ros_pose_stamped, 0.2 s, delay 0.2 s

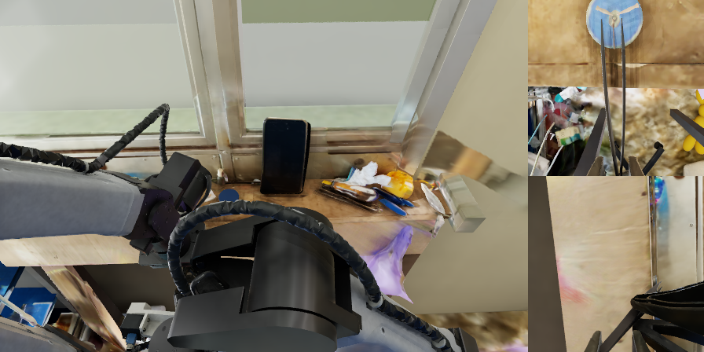R 197 128 -22, 91 33 -23, 27 -6 96, 22. L 228 139 -4, 28 1 -96, 3 -100 0, 19. Camera -82 3 539, 68 -2 -73, -3 -100 0
right_pose: {position: {x: 0.1974, y: 0.1282, z: -0.0216}, orientation: {x: 0.497, y: 0.608, z: 0.532, w: 0.315}}
right_gripper: {position: 0.0225}
left_pose: {position: {x: 0.2280, y: 0.1387, z: -0.0041}, orientation: {x: -0.990, y: -0.014, z: -0.144, w: 0.001}}
left_gripper: {position: 0.0190}

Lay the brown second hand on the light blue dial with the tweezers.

right_pose: {position: {x: 0.1996, y: 0.1289, z: -0.0226}, orientation: {x: 0.500, y: 0.604, z: 0.534, w: 0.316}}
right_gripper: {position: 0.0221}
left_pose: {position: {x: 0.2300, y: 0.1381, z: -0.0061}, orientation: {x: -0.989, y: -0.013, z: -0.147, w: 0.000}}
left_gripper: {position: 0.0201}
